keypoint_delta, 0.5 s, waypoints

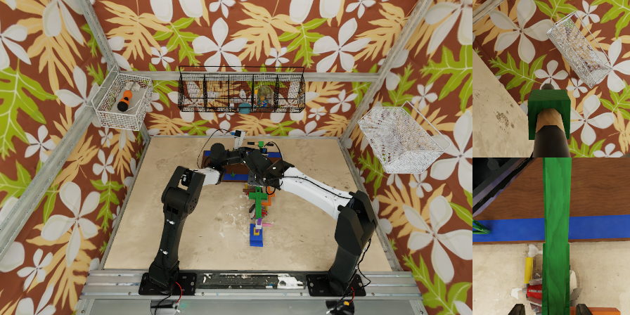R 100 723 482, -4 82 57, 100 7 -4, 35. L 106 671 574, 98 -13 16, -1 -82 -57, 11. Camera 874, 1 78 63, 100 -1 0

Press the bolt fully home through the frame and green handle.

R500503503535503497466497500 L500500498500509510500490497
